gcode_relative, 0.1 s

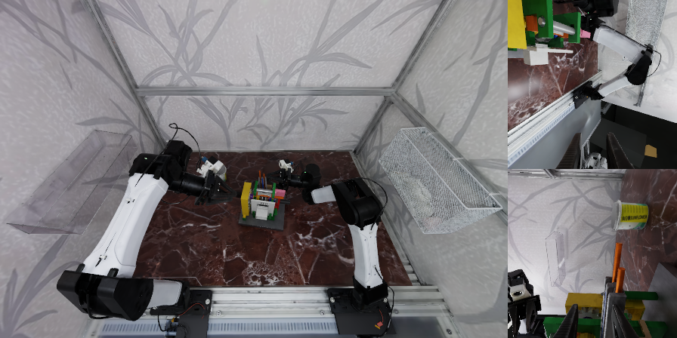R 448 -17 136, 15 99 1, 3 1 -100, 32. L 236 127 330, -1 -87 -49, -1 -49 87, 23. Camera -51 61 800, 64 -1 -77, -1 -100 0

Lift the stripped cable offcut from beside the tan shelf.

T1 G91 G1 X0.2 Y0.1 Z-0.5 A0.0 B0.0 C0.0 S31.7
T2 G91 G1 X0.0 Y0.0 Z0.0 A0.0 B0.0 C0.0 S22.4
